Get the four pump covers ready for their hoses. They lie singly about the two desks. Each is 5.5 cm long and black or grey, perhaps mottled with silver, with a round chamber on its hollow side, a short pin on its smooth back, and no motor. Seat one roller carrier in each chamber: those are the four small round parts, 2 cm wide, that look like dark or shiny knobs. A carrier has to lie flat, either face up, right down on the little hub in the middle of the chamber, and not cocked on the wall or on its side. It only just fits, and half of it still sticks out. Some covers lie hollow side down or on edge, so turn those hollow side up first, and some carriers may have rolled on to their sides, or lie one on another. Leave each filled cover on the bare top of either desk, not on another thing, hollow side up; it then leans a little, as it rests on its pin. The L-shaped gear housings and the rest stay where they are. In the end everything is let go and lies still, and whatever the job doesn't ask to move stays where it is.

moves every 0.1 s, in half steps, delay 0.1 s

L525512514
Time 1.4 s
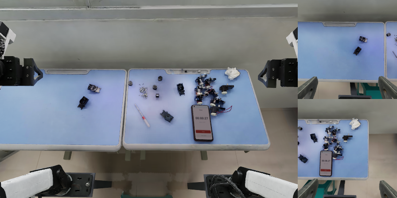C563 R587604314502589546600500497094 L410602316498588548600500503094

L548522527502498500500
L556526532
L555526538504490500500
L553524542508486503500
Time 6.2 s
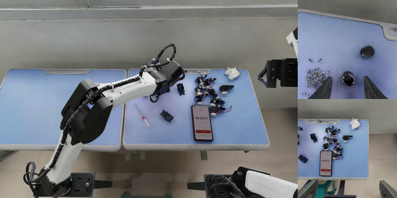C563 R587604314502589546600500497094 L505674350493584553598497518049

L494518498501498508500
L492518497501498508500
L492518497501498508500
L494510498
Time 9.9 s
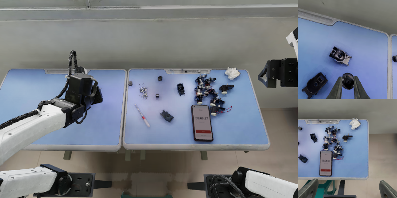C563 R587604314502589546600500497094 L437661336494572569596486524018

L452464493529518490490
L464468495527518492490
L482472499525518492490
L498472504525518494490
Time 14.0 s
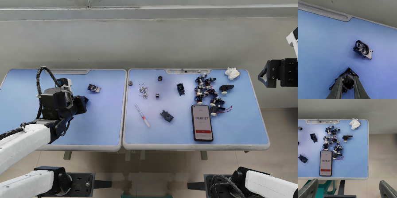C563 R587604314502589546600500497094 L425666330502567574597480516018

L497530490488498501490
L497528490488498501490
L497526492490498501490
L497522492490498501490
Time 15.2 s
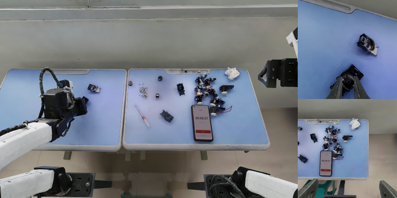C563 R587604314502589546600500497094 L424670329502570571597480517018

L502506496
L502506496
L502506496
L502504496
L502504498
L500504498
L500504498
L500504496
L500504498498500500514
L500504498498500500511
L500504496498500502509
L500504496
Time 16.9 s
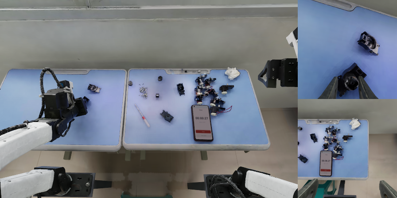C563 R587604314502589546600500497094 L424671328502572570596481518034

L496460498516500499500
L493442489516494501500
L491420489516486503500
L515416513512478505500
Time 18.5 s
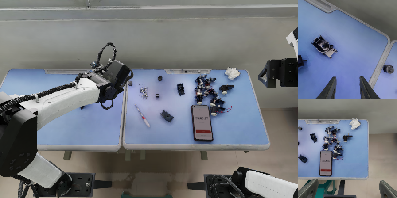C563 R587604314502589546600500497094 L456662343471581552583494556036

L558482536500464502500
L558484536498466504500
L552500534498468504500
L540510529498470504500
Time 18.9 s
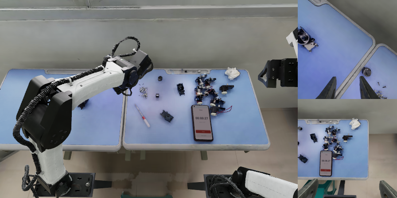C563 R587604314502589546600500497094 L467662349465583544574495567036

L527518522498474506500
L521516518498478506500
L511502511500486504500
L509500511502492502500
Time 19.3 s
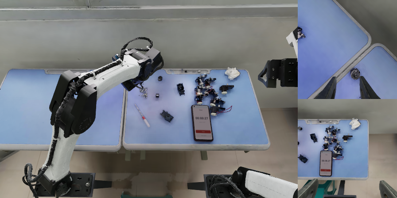C563 R587604314502589546600500497094 L472668354459584536566499576036

L507500511504496502500
L513504515
L513508517
L513506517506498500500
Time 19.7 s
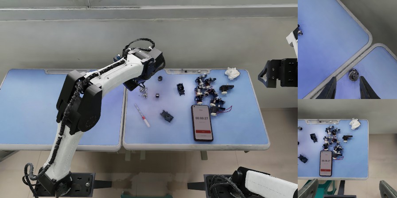C563 R587604314502589546600500497094 L473670354457584534563501577036

L515502517506498500500
L515500517506498500500
L509498513
L506496506
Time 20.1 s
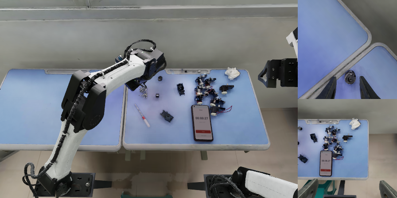C563 R587604314502589546600500497094 L474672356457584533562501578036

L504492504
L504492504
L504492504
L504492504
L504492504
L504492504
L504492506
L502492506
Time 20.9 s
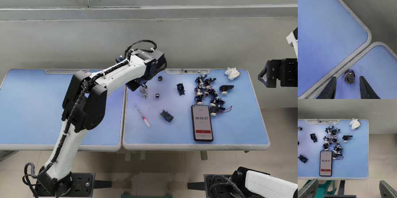C563 R587604314502589546600500497094 L474673356457584533562501578036

L500494506
L500494506
L502496506
L502496504
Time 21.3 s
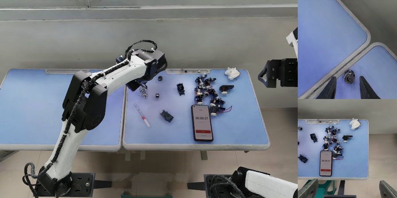C563 R587604314502589546600500497094 L474672356456583534563501578036

L502496504
L502496504
L502498502
hold
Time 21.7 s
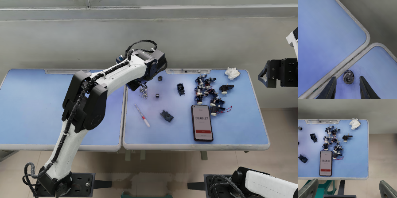C563 R587604314502589546600500497094 L474672356456583535562500578036

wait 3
L500504502
L498510502
L498516502
L496518500
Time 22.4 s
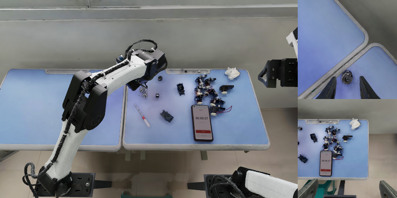C563 R587604314502589546600500497094 L474672357457583536562499578036

L494522500
L492526499
L492522499
L492518499
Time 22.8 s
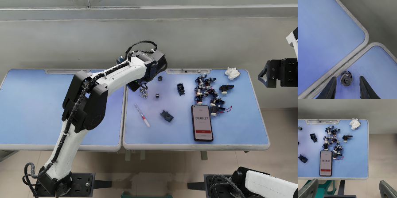C563 R587604314502589546600500497094 L475674357457583536562498578036

L494514500
L492512499
L492512499
L492514497
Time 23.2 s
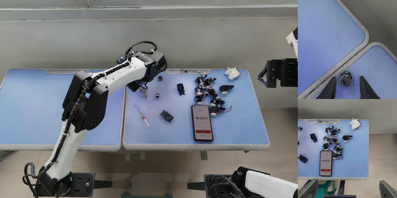C563 R587604314502589546600500497094 L475674357458583536562498578036

L494512498
L494512498
L496510498
L496510498
L496508498
L498508500
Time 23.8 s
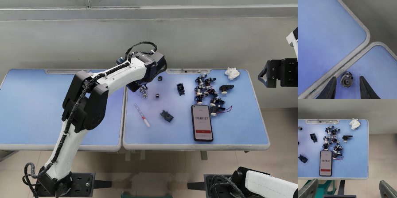C563 R587604314502589546600500497094 L474675357457583536562498578036

L498506500
hold
hold
hold
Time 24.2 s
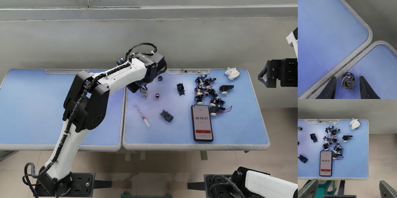C563 R587604314502589546600500497094 L474676356457583535563500578036

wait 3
L500498502500500500477
L500498502500500500477
L500498502500500500488
L500498502500500500495
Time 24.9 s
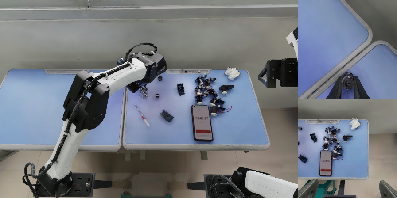C563 R587604314502589546600500497094 L474676356457583535563500578019

L500498502500500500495
L500498502500500500495
L496470500502500498489
L492442499
L460418497508500503490
L428394495514500507490
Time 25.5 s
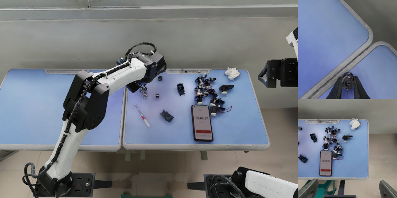C563 R587604314502589546600500497094 L473676356456583535563501578019

L406394493517500511490
L404402501521500512490
L425426509521502510490
L429448505519502511490
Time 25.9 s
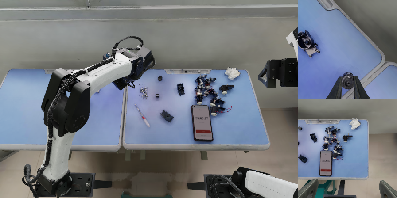C563 R587604314502589546600500497094 L457665355450578536562503579019

L428456501519504513490
L430454501519504513490
L428454501521502512490
L434454501523502510490
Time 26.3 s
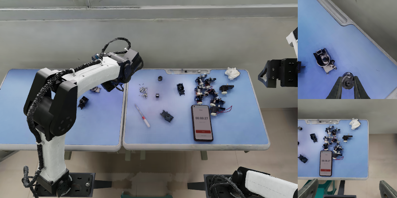C563 R587604314502589546600500497094 L446665353444574537562507578019

L446460498522502508490
L460468497520504505490
L472474498518504501490
L480476497516502499490
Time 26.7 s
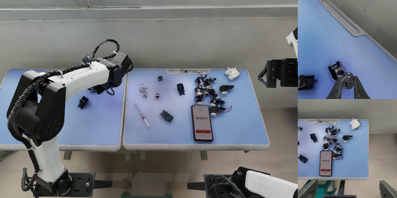C563 R587604314502589546600500497094 L436665351440570539562509578019

L488480499514502499490
L496480502514500499490
L498482500512500499490
L498484498510500501490
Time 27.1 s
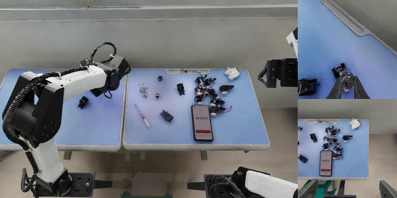C563 R587604314502589546600500497094 L434667349440569540562509578019

L498490496508500501490
L496492494506500500490
L498494496
L498492496506500500490
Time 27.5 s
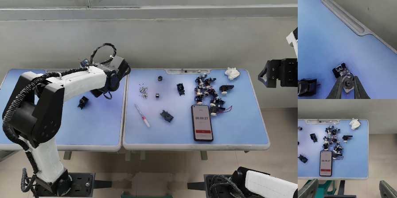C563 R587604314502589546600500497094 L434668349440569540562510578019

L498490498506500500490
L498490498506500500490
L498490498506500500490
L498490498506500500490
L498490498506500500490
L500488498506500500490
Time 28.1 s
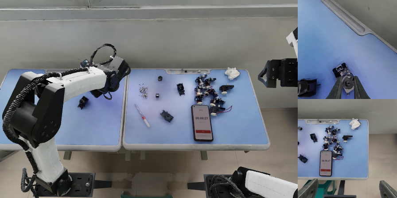C563 R587604314502589546600500497094 L434669349439569540562510578019

L502486500506500500490
L504484502506500498490
L504484502506502498490
L504488502
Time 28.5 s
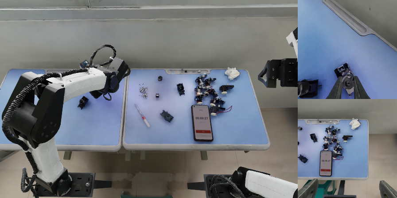C563 R587604314502589546600500497094 L433668348439568540562510578019

L504494502
hold
hold
hold
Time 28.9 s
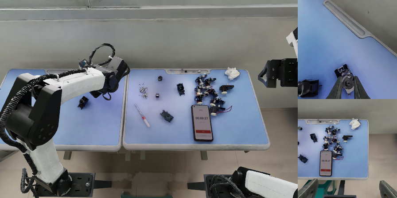C563 R587604314502589546600500497094 L433667349439567542562507578019

L498508496496500502490
L494514494
L494516494
L495520492494498502490
L496520494494500504490
L496522494492500503490
L496526496492498503490
L496528494492498503490
L496530496492500503490
L498530496492500503490
L496530496492500503490
L496530494490500503490
L496530494490500503490
L498530494490500503490
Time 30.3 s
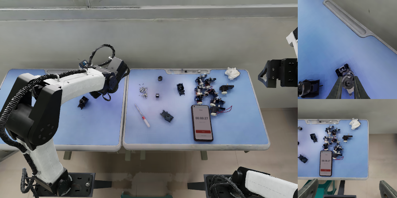C563 R587604314502589546600500497094 L433668348439568541562509578019

L498526496492498503490
L500516498
hold
hold
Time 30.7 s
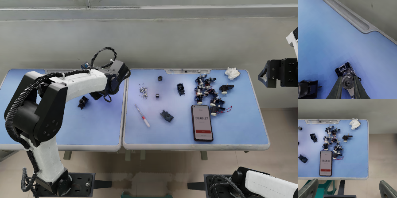C563 R587604314502589546600500497094 L432671347438567539562513577019

hold
hold
hold
hold
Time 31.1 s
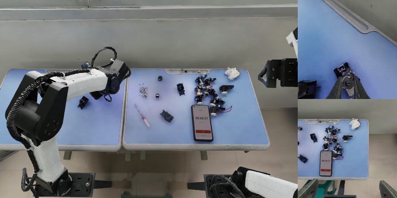C563 R587604314502589546600500497094 L432671348438567539562512577019

hold
L500500496500500498514
L500500498500500498511
L500500498498500500508
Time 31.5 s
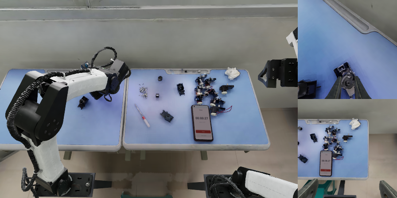C563 R587604315502589546600500497094 L432671348437567539562512578025

hold
hold
hold
L504492500504502496508
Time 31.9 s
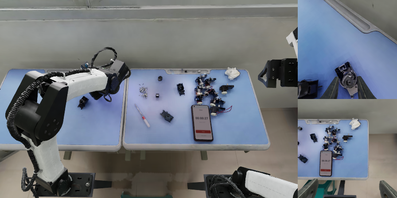C563 R587604315502589546600500497094 L432671347437568538561513578029

L506486500504502496508
L508476501508502495505
L508466501510502495500
R479512519 L508458497507504488500
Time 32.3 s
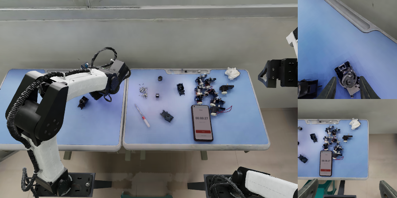C563 R587604315502589546600500497094 L432671347437568538562513578037

R457522537 L511452491503504482500
R449530546 L511452489499504482500
R450534557504506500500 L507460482494504477500
R454536561506510498500 L507468480488506473500
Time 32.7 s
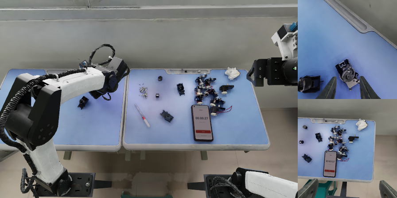C563 R579607318499589545600501501094 L434668346442572539563509577037

R447534564508510499500 L505466482486506469500
R445534566508510499495 L503460486484506467500
R443536566508510499495 L505458488484508467500
R443536564508512499500 L511456489484508465500
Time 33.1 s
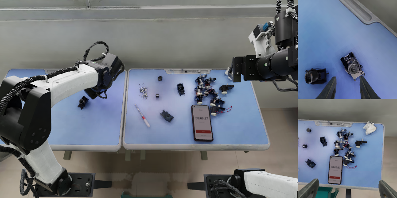C563 R568613325498589545600501502091 L434667343452582531564508576037

R441538562510512499493 L511456489484510465500
R440538560510510499493 L511454491484510465500
R440538560510510499500 L509454493486510467500
R438538560510510499493 L508452497488510469500
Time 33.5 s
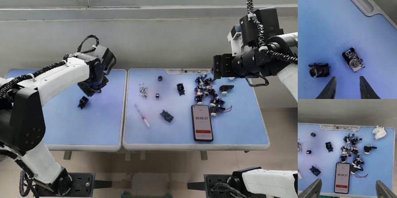C563 R556620333498589546600501502083 L435664342467592522566506575037

R438542560510510499493 L508452499490510473500
R438542556508510499500 L508452501492510475500
R438542556508510499493 L508462499495508482500
R438542556510510499493 L506472496497508488500
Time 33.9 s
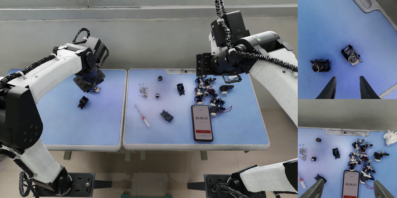C563 R546626339499588547600500501075 L436660342476596517567503574037

R438534558512508499500 L504480494501506492500
R436528560514508501493 L504478500502506494500
R433526561514508501493 L502478504504506494500
R431522563514508501500 L502478504504504494500
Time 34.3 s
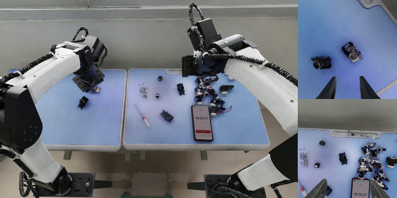C563 R536635344500589546600499501065 L436660341479597515568504573037

R429522563514508501493 L500478506506504496500
R429524561514508501493 L500478506506502496500
R434526557514508501500 L502482504506502498500
R436532556514506501493 L502488504
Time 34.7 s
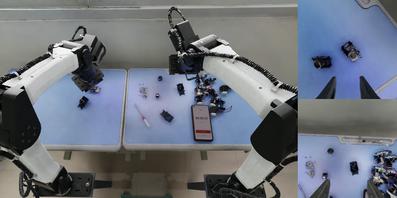C563 R525641351500588547600500501057 L436658341481597516569502572037

R436536556514506501493
R438538556512506501500
R444548552512506501495
R451558547512506501495
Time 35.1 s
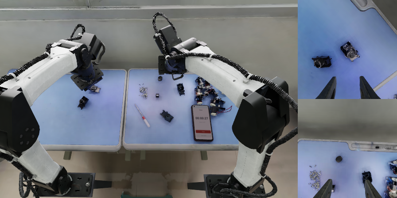C563 R516649357500587549600500501049 L436657341481597517569501572037

R459562541512506501500
R468568534512506501500
R478566527512506501500
R487564519512506501500
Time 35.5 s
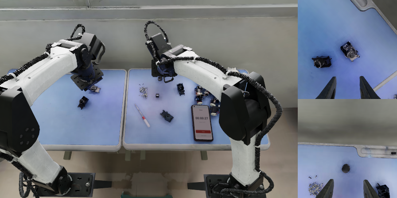C563 R510659361500586550600500500045 L436657341481597517569501572037

R493562512508504499500
R493552512508504499500
R493544510508504499500
R495538508506504498500
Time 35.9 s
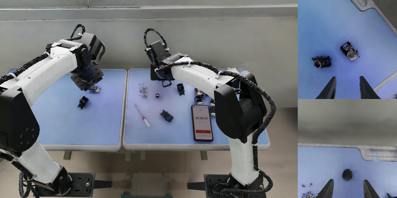C563 R509667362499585552600501500045 L436657341481597517569501572037

R498538504506504496500
R500540502504504496500
R500540500502504496500
R500540500502504496500
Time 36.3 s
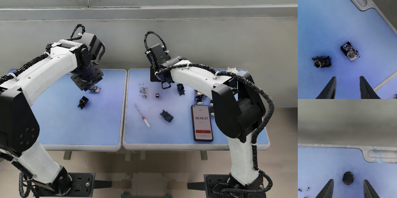C563 R509670362498585553600502500045 L436657341481597517569501572037

R500538500502504496500
R500536498502504496500
R500530500502504496500
R500524500502504496500
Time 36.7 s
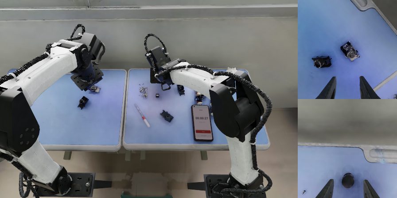C563 R509672362498585553600502500045 L436657341481597517569501572037

R500522500502504496500
R500522500502504494500
R502522500502502494500
R502520498
